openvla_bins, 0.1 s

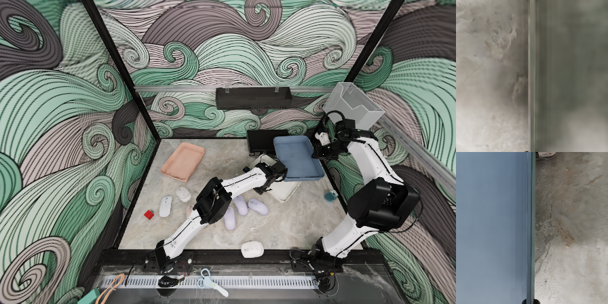R 429 20 750, -15 29 95, 99 11 12, 3. L 172 181 818, 5 35 93, 67 -70 23, 3. Camera 796, 0 -65 -76

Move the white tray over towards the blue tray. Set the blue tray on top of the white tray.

128 128 128 128 128 126 0 128 129 130 128 128 128 0
